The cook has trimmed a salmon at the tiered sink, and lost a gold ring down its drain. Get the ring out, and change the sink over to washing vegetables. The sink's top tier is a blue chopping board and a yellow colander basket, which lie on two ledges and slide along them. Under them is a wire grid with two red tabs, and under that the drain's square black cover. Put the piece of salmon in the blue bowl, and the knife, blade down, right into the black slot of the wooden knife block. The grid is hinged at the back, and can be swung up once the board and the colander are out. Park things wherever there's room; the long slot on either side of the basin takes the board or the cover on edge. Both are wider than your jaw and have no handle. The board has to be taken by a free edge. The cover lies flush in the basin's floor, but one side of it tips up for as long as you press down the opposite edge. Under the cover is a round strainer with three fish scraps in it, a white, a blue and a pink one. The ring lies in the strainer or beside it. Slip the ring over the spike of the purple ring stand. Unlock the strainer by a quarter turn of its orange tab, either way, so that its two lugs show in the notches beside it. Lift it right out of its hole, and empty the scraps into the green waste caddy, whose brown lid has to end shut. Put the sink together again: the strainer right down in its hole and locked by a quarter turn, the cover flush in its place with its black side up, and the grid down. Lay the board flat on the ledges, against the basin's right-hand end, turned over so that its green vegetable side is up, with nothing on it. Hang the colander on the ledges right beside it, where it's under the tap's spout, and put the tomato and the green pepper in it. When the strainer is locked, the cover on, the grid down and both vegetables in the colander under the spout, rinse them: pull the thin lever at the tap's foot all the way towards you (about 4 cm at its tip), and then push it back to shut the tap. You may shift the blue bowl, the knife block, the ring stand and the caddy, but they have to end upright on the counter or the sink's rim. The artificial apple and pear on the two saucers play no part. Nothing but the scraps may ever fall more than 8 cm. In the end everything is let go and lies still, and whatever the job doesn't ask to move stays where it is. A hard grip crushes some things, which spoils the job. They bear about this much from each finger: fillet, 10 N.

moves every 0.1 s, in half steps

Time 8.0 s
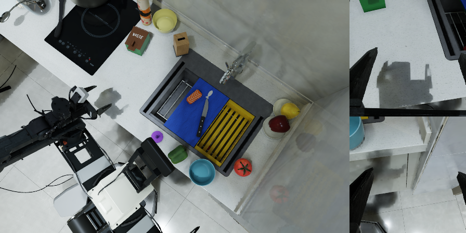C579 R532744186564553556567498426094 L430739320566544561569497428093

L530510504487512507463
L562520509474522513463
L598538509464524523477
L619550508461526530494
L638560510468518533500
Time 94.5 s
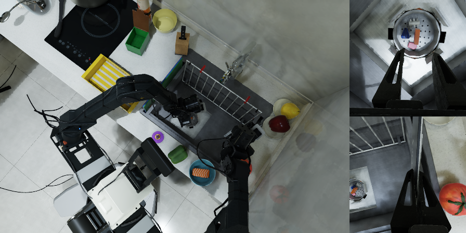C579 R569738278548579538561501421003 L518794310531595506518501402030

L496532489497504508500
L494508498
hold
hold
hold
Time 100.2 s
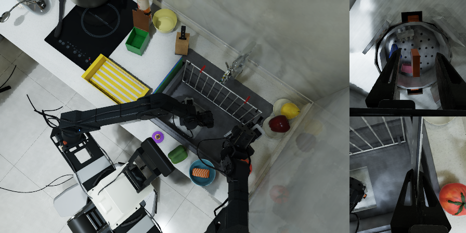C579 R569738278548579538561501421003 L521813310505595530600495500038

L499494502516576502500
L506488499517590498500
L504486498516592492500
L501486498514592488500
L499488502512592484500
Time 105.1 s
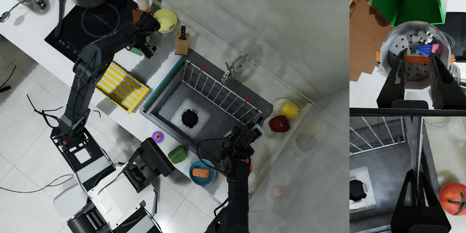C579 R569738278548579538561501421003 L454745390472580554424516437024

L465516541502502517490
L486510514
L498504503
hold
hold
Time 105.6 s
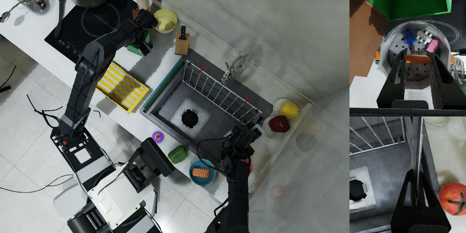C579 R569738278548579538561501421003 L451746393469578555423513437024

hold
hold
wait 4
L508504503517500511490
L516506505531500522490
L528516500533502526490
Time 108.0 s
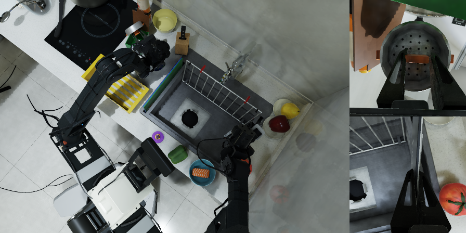C579 R569738278548579538561501421003 L458748395446507584417511446024

L502510491
L501514493
L502508494
L502502497
L502500497
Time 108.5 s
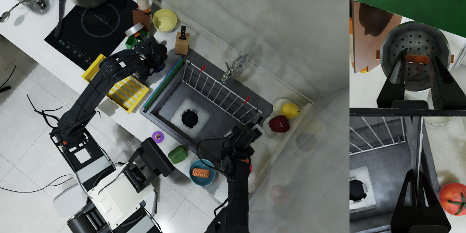C579 R569738278548579538561501421003 L458749395446505584417511446024

hold
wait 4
L499496502492500494490
L496494505483500486490
L492478507472500483490
L488470506467500477490
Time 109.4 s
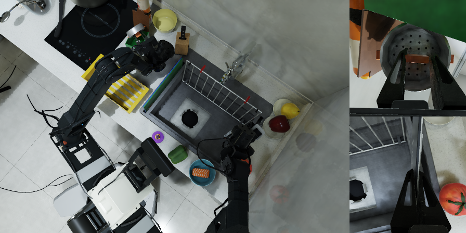C579 R569738278548579538561501421003 L460751395449516584417514447024

L478462498455498464490
L472456490443494452490
L485448468448492440490
L501440444460488432490
L535438421472490429490
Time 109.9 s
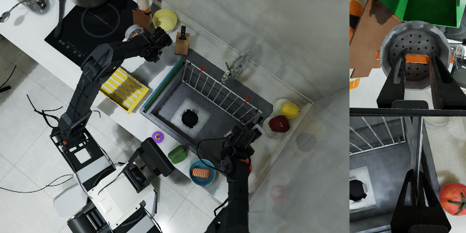C579 R569738278548579538561501421003 L459748390461559571425524438024

L561450411481494431490
L578470399477496433490
L582478394474494433490
L583488392472492439490
L582496391471490444490
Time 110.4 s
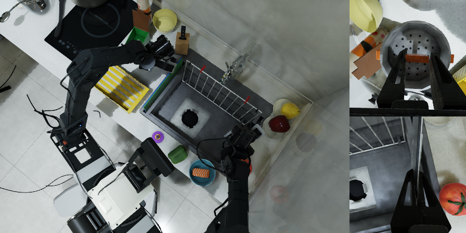C579 R569738278548579538561501421003 L480743363503586551459547422024

L583510390470488448490
L584520391467488451490
L582536394468488457490
L579548397469486462490
L574566401469486468490
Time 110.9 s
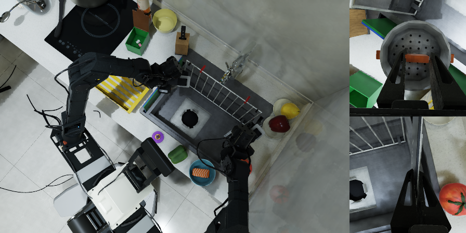C579 R569738278548579538561501421003 L501749337535589530491535407024

L570582402470488474490
L564598407470488476490
L559608409472488478490
L549620416473486476490
L544626420473486476490
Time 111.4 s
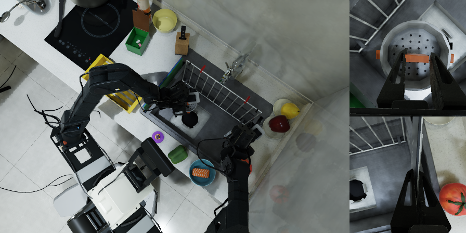C579 R569738278548579538561501421003 L518770317556581516513510401024

L526628439478488483490
L516626454484490488490
L501616473492496497490
L494606485
L492568497
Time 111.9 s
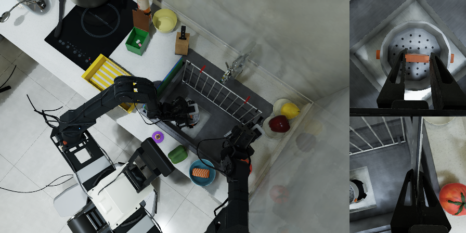C579 R569738278548579538561501421003 L522793309562577512519499402024

L493534499
L500508500
hold
hold
hold
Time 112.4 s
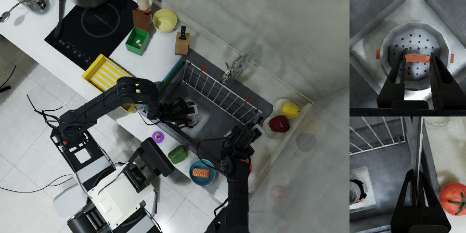C579 R569738278548579538561501421003 L521796309562578511519499402024

hold
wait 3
L499506502498500499490
L497514500496500499490
L496526502
L496538499
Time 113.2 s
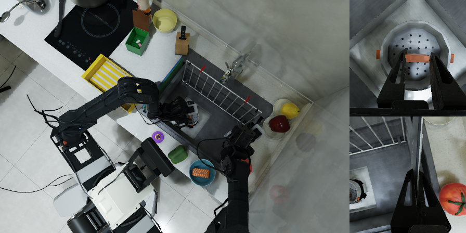C579 R569738278548579538561501421003 L522798310563577510519498402024

L496544499
L497544498
L490532497
L484518495
L492520497498500509490
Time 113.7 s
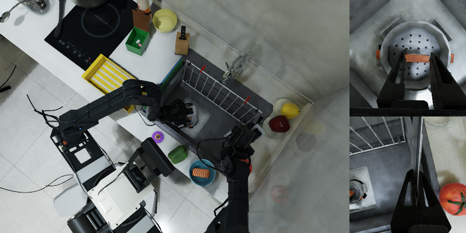C579 R569738278548579538561501421003 L521805309563577510519497402024

L500532500498500519490
L506538502499498517490
L506542502498498512490
L500530500498500509490
L497516500
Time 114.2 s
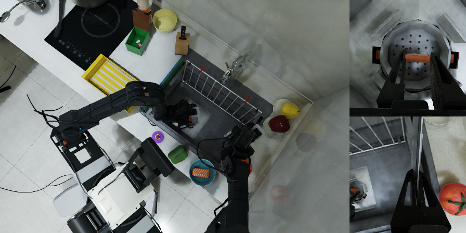C579 R569738278548579538561501421003 L522811309555583509518498402024

L497506500
L497506500
L497506500
L497506500
L497506500
L497506500
L499506502
L497506500
L497506500
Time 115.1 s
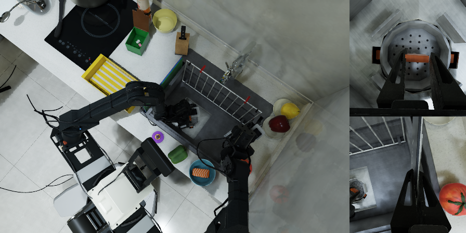C579 R569738278548579538561501421003 L522811309554583509518498402024

L497506500
L497506500
L497506500500498500516
L497506500500498500516
L497506500500500500513
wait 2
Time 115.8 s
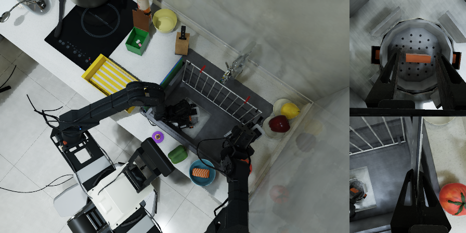C579 R569738278548579538561501421003 L522812309555583509519498402038

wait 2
L500496500498474506500
L499496502494446511500
L500498497492426517500
L499498494491414518500
L503498492488412516500
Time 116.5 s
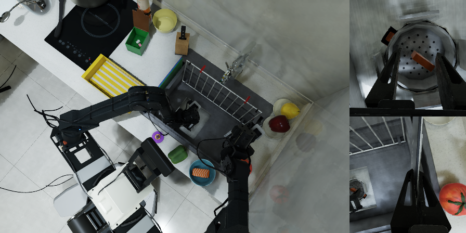C579 R569738278548579538561501421003 L521811311532590530574496433038

L506498492486412512500
L506502492483412505500
L504506488482414501500
L500508490483428502500
L499508492488442503500
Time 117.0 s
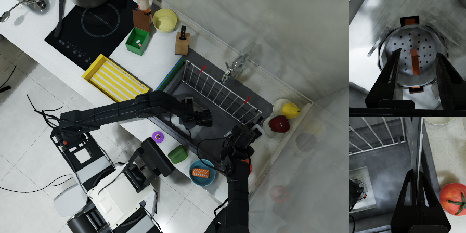C579 R569738278548579538561501421003 L521810311505595530599492507038

L501510493493470502500
L499512492
L495508493498502503462
L497504495499502502462
L500502497499502502476
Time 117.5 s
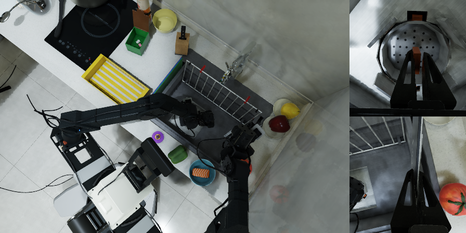C579 R569738278548579538561501421003 L521811310502596528599494515008

L501500498500500500493
L500504497500500500494
L501504498500500500494
hold
hold
